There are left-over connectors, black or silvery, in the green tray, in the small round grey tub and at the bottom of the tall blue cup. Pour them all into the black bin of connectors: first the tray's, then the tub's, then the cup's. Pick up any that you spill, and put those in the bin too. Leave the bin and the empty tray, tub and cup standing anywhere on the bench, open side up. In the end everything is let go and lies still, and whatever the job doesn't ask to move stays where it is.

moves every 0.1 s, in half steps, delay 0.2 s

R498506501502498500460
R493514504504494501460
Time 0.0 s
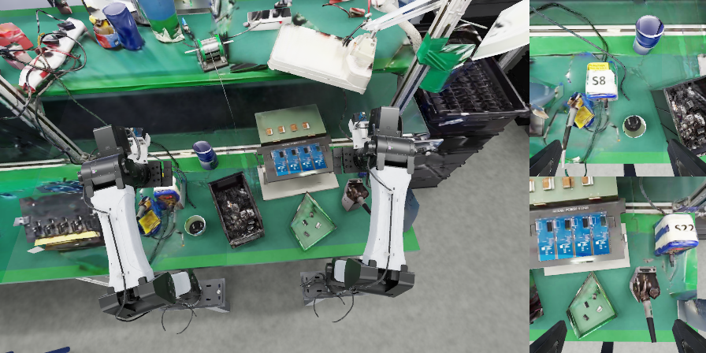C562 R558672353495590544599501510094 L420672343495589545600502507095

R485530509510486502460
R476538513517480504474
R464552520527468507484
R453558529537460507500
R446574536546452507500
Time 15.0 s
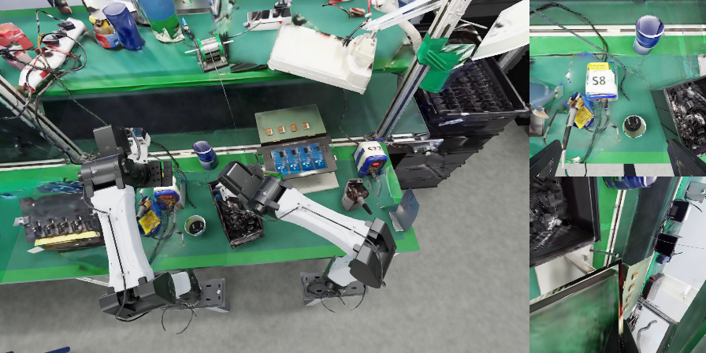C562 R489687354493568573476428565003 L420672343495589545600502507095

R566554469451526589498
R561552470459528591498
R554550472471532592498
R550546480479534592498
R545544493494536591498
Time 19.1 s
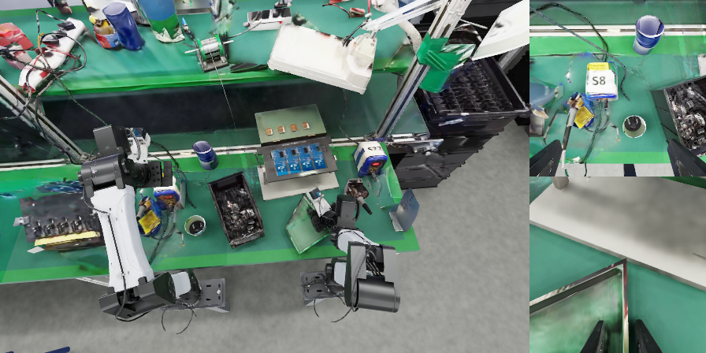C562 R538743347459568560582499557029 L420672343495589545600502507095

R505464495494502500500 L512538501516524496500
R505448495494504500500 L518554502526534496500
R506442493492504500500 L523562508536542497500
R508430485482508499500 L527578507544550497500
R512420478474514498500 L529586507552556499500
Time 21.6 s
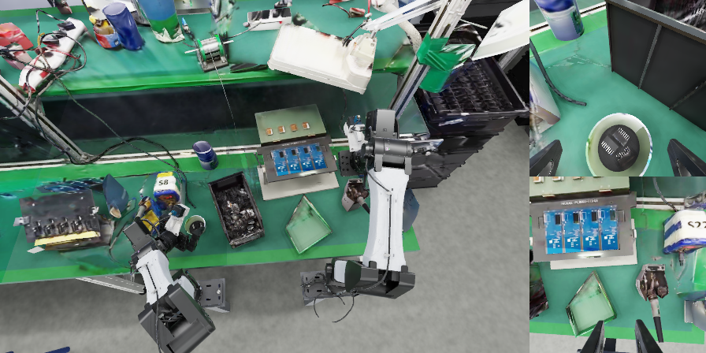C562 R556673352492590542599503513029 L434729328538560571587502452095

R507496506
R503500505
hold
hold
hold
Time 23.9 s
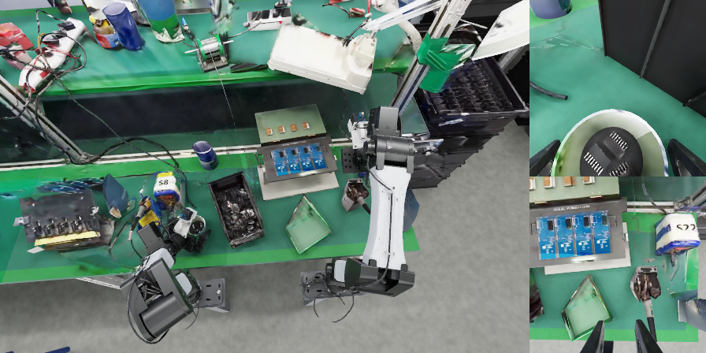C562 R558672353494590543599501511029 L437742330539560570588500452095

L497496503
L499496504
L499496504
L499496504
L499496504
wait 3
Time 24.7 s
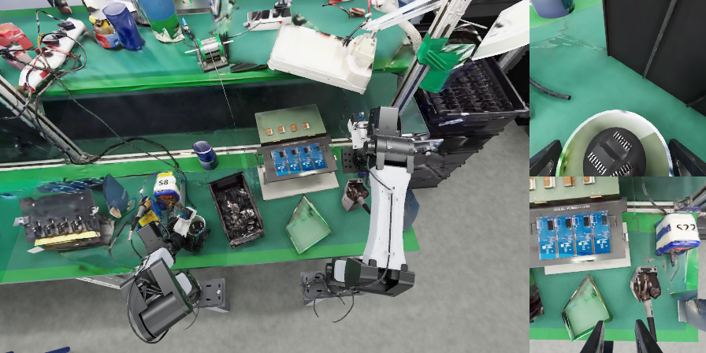C562 R558672353494590543599501511029 L436742330538561570588500452095

hold
L500500500502500500465
L500500500500500500465
L500500500500500500481
L500500500500500500492
L500500500500500500492
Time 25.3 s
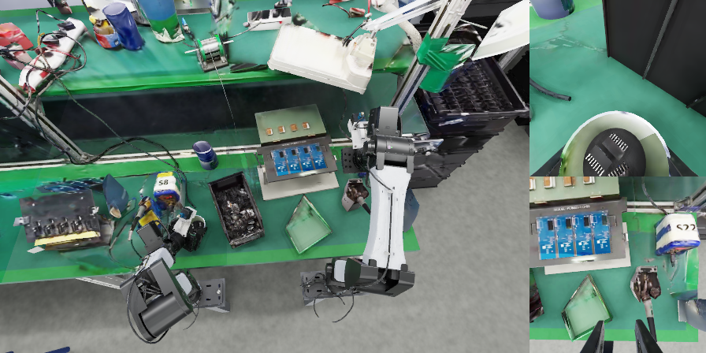C562 R558672353494590543599501511029 L436742330538561570588500452069

L500498500500500500492
L500496498
L501492496500502502490
L506480491496506501490
L509472488493510502490
L512460486489522512490
L517456484484534521490
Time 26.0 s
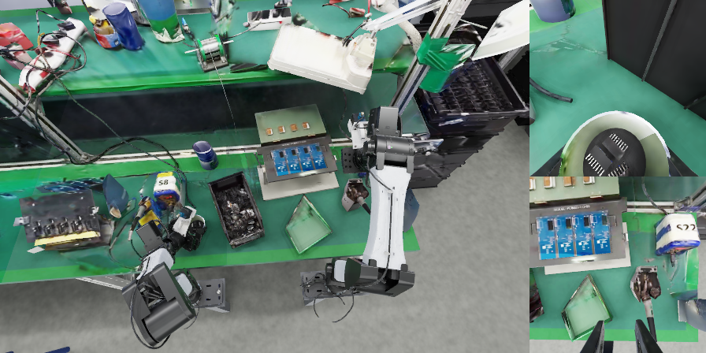C562 R558672353494590543599501511029 L436738331538561570587502451069

L517448490482544537490
L516446494482550547490
L516454494486544546490
L512462495489538543490
L508482492490526531490
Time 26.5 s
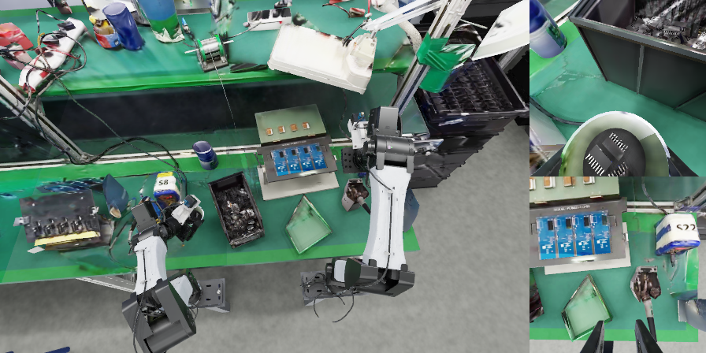C562 R558672353494590543599501511029 L437723335539571559570519431069

L506488493493520521490
L500500492495510513490
L498504491494506507490
L500506492497504505490
L500502494
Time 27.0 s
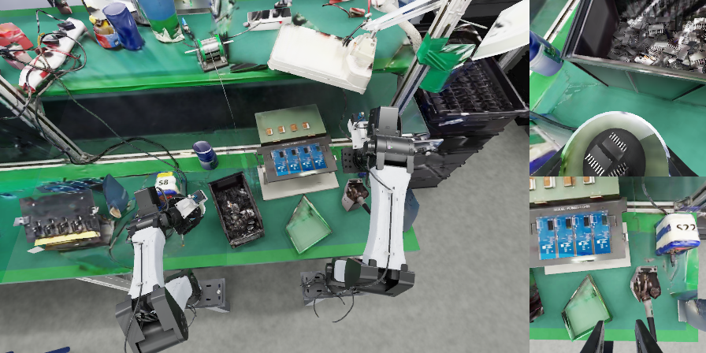C562 R558672353494590543599501511029 L439720335535577553558526423069

L501502496
L501500496
hold
hold
hold
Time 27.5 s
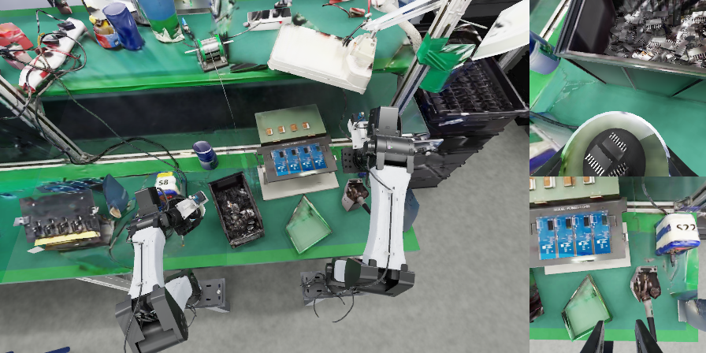C562 R558672353494590543599501511029 L438720335535578552557526422069

hold
hold
L500496500499504504490
L502492500498506508490
L502484500495516519490
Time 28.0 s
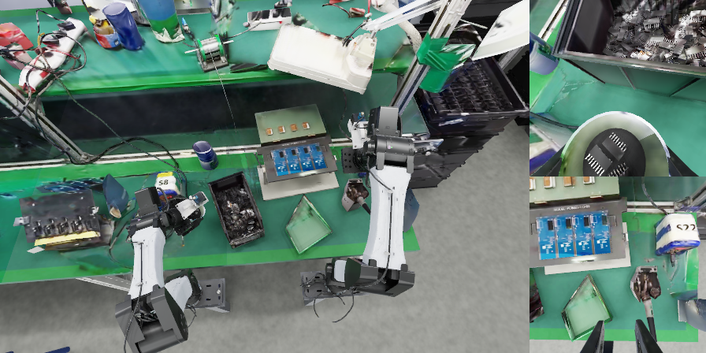C562 R558672353494590543599501511029 L439720334535578551556527422069

L502482500493522529490
L502474500489532543490
L500470498486540554490
L501466502486546564490
L499468504484550572490
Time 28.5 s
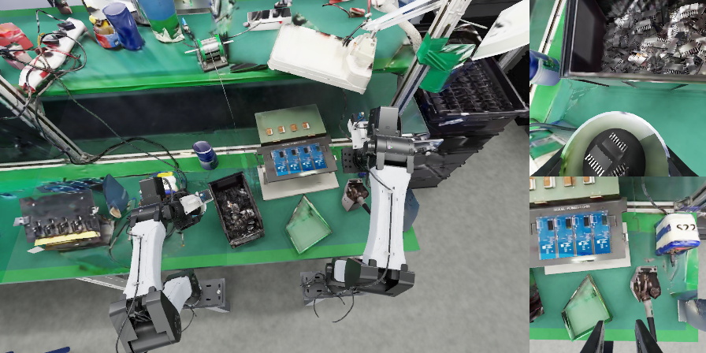C562 R558672353494590543599501511029 L440714337529584546539534414069

L502472507485550575490
L503474511487550577490
L506480516491548576490
L509486523493548577490
L512496526495544575490
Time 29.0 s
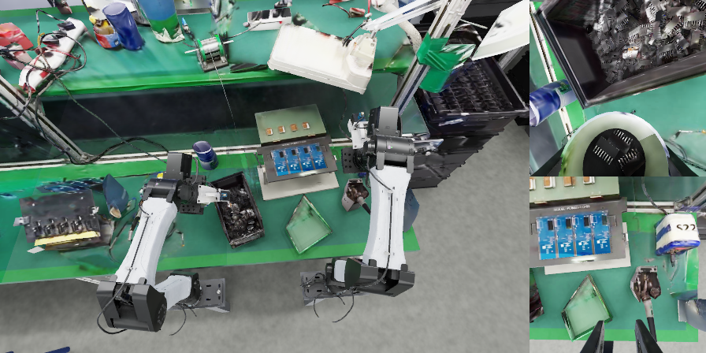C562 R558672353494590543599501511029 L447703342504593537483537409069

L515500531497542576490
L515504531500538574490
L515506531504536573490
L510508527509530572490
L506510526511528571490
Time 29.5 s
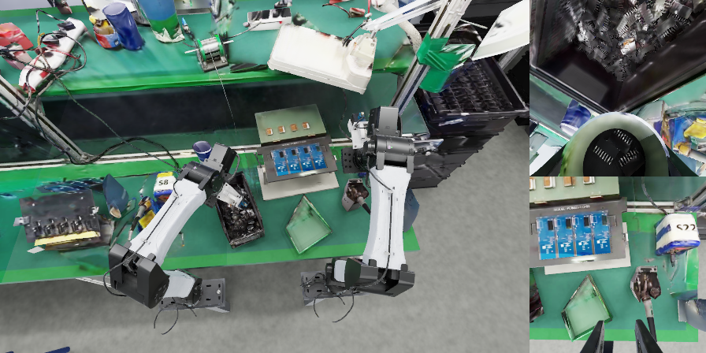C562 R558672353494590543599501511029 L456703348478589539441519422069

L502506525516524568490
L499506522518520566490
L494506515521516563490
L489508510521514563490
L488504507528512561490
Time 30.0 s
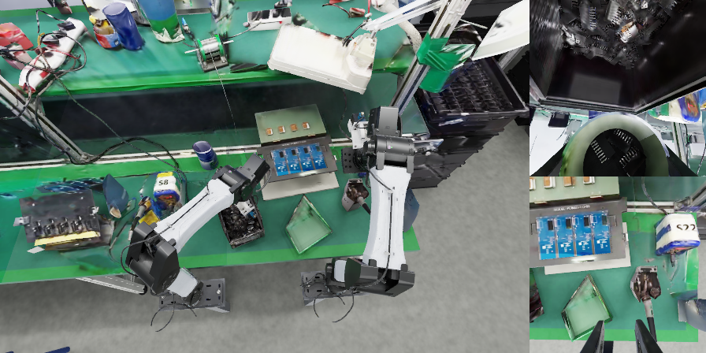C562 R558672353494590543599501511029 L462705351456573552423499436069

L490496506533510558490
L493486504538508555490
L495476505543508552490
L493464502548504547490
L492456500553502544490
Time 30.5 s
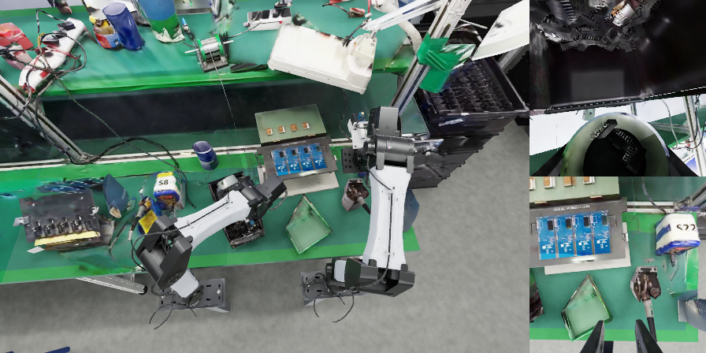C562 R558672353494590543599501511029 L465705352445549567419485444069

L492454498552502540490
L491458496548500537490
L489468495538500530490
L491478496529498524490
L489486495520498519490
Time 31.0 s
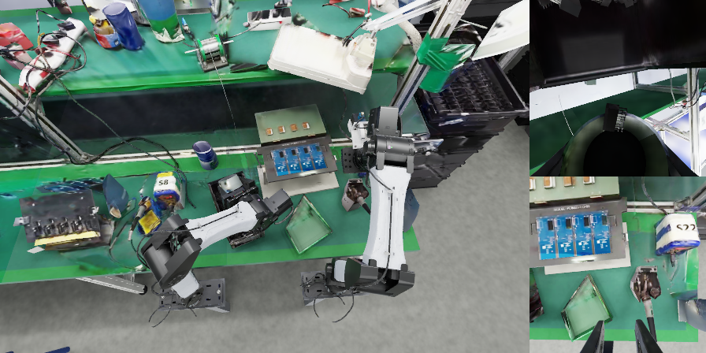C562 R558672353494590543599501511029 L466699351441520578419484443069

L489490495513498516490
L489492495509498515490
L489494495507498514490
L489494495507498514490
L493496496505500512490
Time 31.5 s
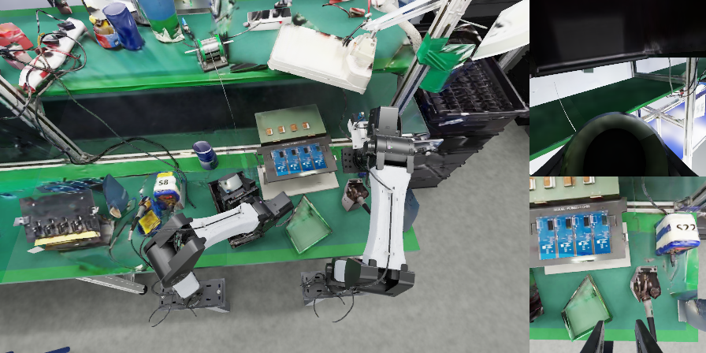C562 R558672353494590543599501511029 L466698351440514579420485442069

L495496497504500507490
L497500497
hold
hold
hold
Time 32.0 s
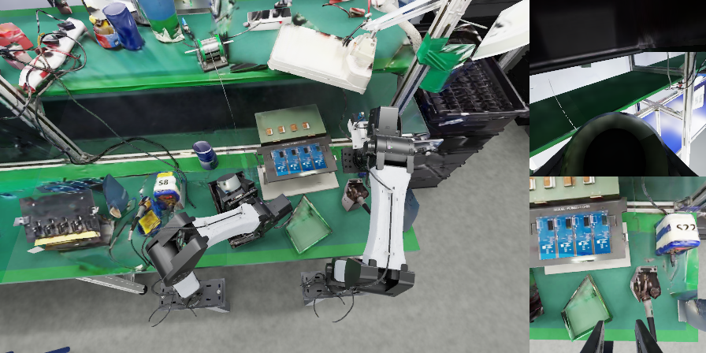C562 R558672353494590543599501511029 L465698351439508579421482441069

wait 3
L494500500496498491490
L488498499492498483490
L472496497483494461490
L460494494476490440490
L450500494471484420490
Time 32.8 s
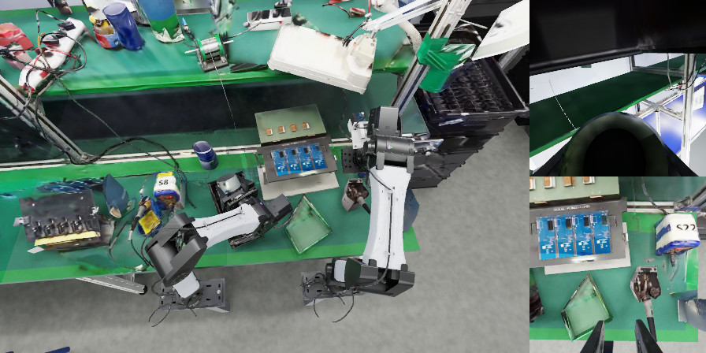C562 R558672353494590543599501511029 L464698350439512579421485441069

L451512492467482409490
L461524490468478397490
L472532489472476392490
L485536486478474389490
L494536484483472388490
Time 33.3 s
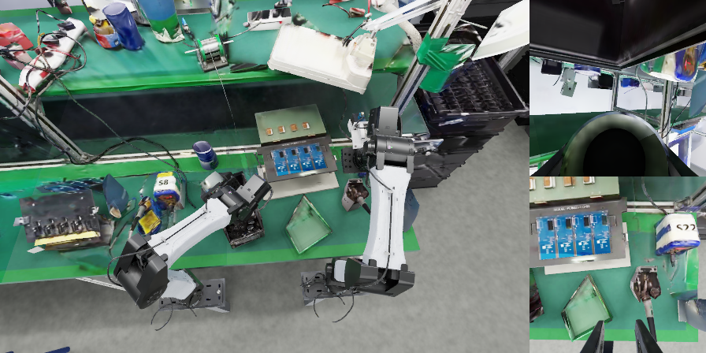C562 R558672353494590543599501511029 L450698349445553564432516428069

L500530484489470390490
L504526484495466389490
L510524484498464392490
L514524485502464393490
L517522488506462394490
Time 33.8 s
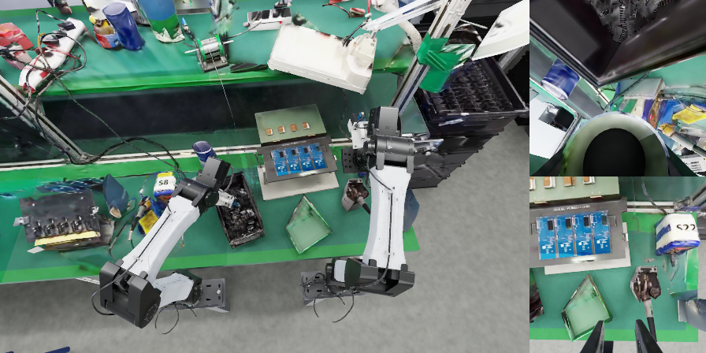C562 R558672353494590543599501511029 L442704345471583548472541413069

L518516492512462396490
L523512498518460395490
L524508502522460396490
L528506505527460400490
L527504509529460400490
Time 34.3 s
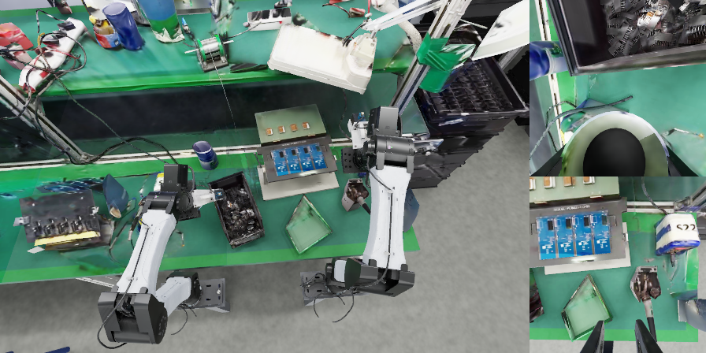C562 R558672353494590543599501511029 L436712339502589545527543414069

L526504513535460402490
L520500519539460403490
L514508520542462414490
L503514521544464422490
L504528517536472439490
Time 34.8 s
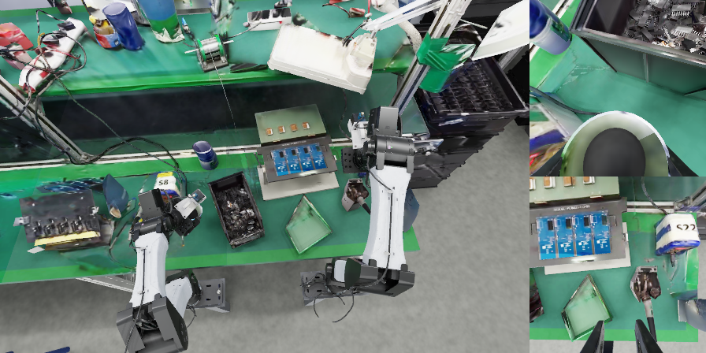C562 R558672353494590543599501511029 L435723335525578557571525434069

L505536514530482454490
L512524519526494471490
L511514523523502481490
L507496529523506489490
L505488530524506494490
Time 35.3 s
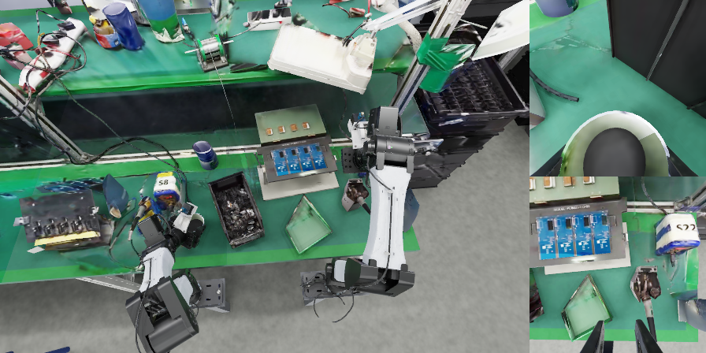C562 R558672353494590543599501511029 L436741330533568566589501454069

L505490522520506495490
L507496514514506493490
L508498508510504494490
L508500502505504495490
L508502500503504497490
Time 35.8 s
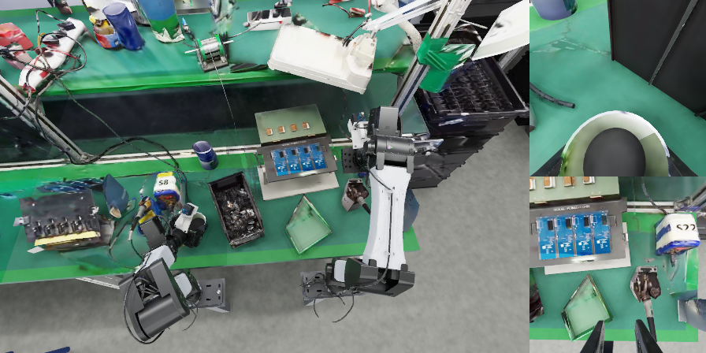C562 R558672353494590543599501511029 L436742333536562569588501453069

L506502500
L506500500
L504500499
L504500499
L505502497
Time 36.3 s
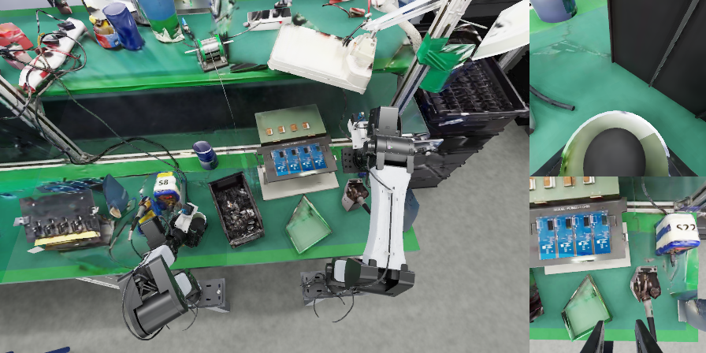C562 R558672353494590543599501511029 L436742334536562570588502453069

L505502497
L505502497
L505502497
L505502497
L505502497
L505502497
L505502497
L505502497501502496527
L505502497501502496527
L507498498503502497518
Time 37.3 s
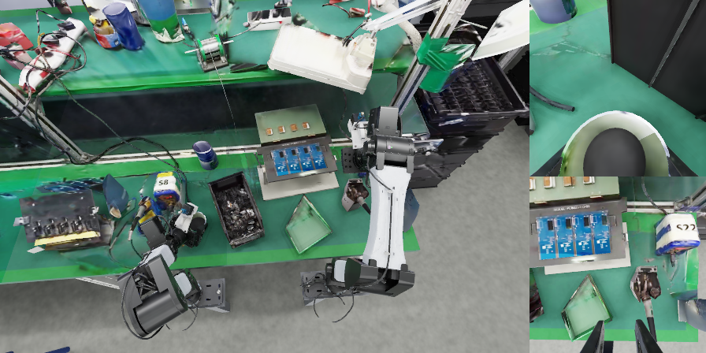C562 R558672353494590543599501511029 L436742333536562570588501453077

L507488504507504498500
L505480505507504498500
L505476503505504497500
L509462496500504494500
L511450490496504491500
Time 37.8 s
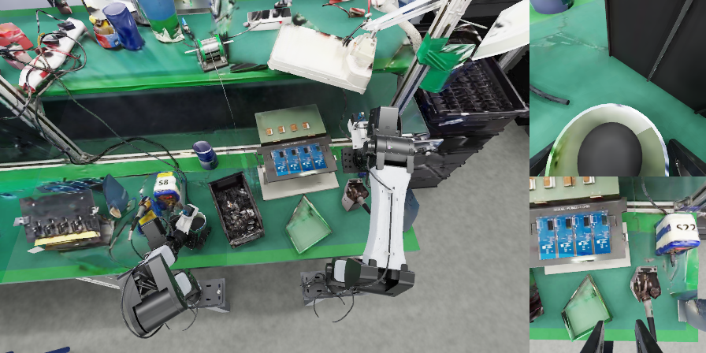C562 R558672353494590543599501511029 L437743332536563569588500453094

L507426489494500492500
L504416484492498492500
L473390508487474503500
L442374533484450515500
L431376567482432520500
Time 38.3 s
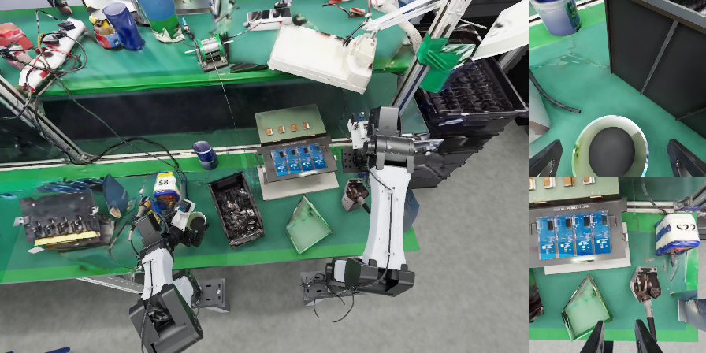C562 R558672353494590543599501511029 L436728332534563570589501455094

L429392587482420520500
L433424601485410517500
L433442611490404516500
L447448619502402515500
L459438628515400514500
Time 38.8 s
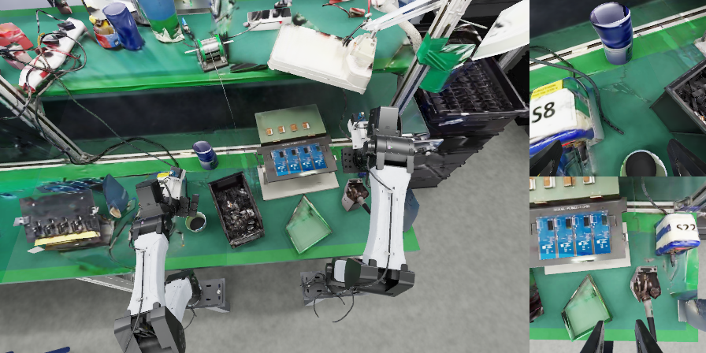C562 R558672353494590543599501511029 L429710350500574567598512487094

L481434640531402510500
L496436646540402504500
L510454641550410496500
L520466635556416491500
L519486612552430490500
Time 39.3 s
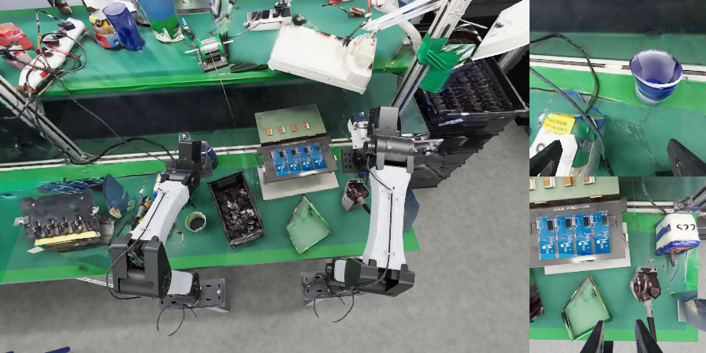C562 R558672353494590543599501511029 L433706378464570561592517534094

L519496598548442491500
L510498568536458495500
L504494549528470497500
L497482530521480499500
L495476521518486501500
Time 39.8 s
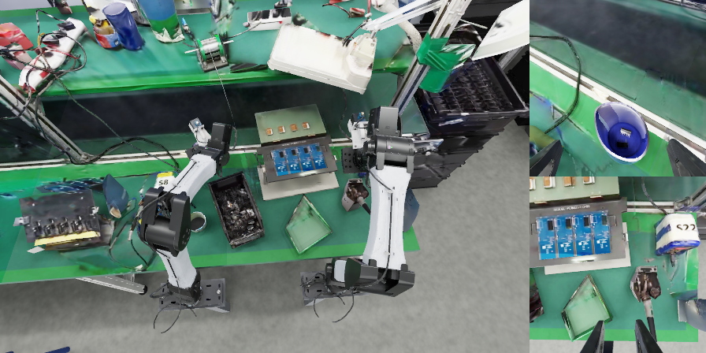C562 R558672353494590543599501511029 L439712395449562560579506561094

L494474515516488502500
L495478513514490501500
L497480514512492503500
L497480514510494502500
L499484512508496502500
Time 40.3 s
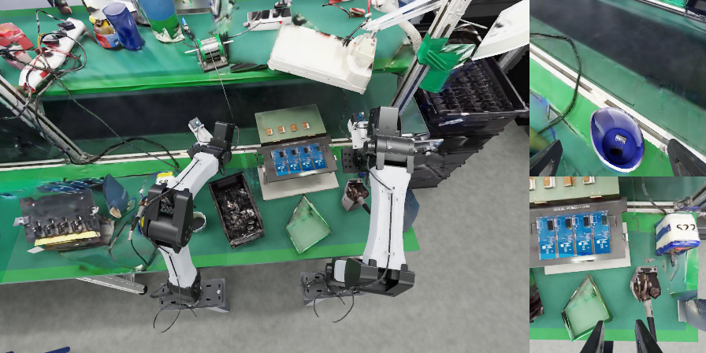C562 R558672353494590543599501511029 L439711396447559561576502565094

L498490508506496501500
L500498502
hold
hold
hold
